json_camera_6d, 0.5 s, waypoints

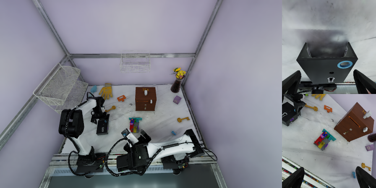R -29 258 628, -14 -19 97, 76 -65 -2, 95. L -334 244 890, 3 81 59, 99 -9 7, 95. Camera 904, 0 -63 -78
{"right": {"position": [-0.029, 0.258, 0.628], "rotation": [-0.633, -0.737, -0.238, 0.762, -0.648, -0.020], "gripper": 0.095}, "left": {"position": [-0.334, 0.244, 0.890], "rotation": [-0.114, -0.581, 0.806, 0.993, -0.092, 0.074], "gripper": 0.095}}

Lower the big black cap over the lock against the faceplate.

{"right": {"position": [-0.029, 0.258, 0.628], "rotation": [-0.633, -0.737, -0.238, 0.762, -0.648, -0.020], "gripper": 0.095}, "left": {"position": [-0.335, 0.255, 0.909], "rotation": [-0.115, -0.589, 0.800, 0.993, -0.086, 0.080], "gripper": 0.096}}
